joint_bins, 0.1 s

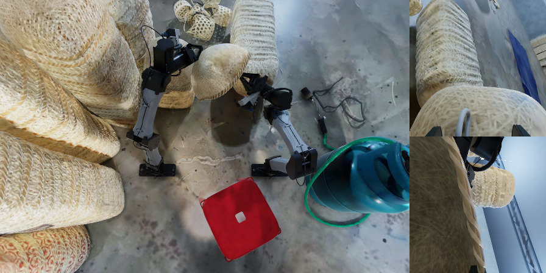R joints 17 72 58 52 -46 -70, 293 -93 483, 32 85 42, -28 -34 90, 2. L joints -23 101 137 -55 18 -48, 400 84 492, 71 -64 -32, -20 -60 77, 56. Camera -218 49 1237, 32 0 -95, 0 -100 0

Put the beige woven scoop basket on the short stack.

128 128 128 128 128 128 0 129 129 131 126 129 129 153
